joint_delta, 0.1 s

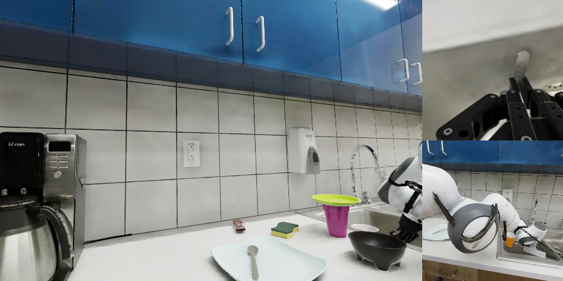R joints -48 80 1 -48 33 148 -67, 608 -606 22, 48 -8 -87, 17 99 0, 11. Camera 14 457 417, 93 -35 8, -35 -94 -2

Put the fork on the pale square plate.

R499448502441506509492489
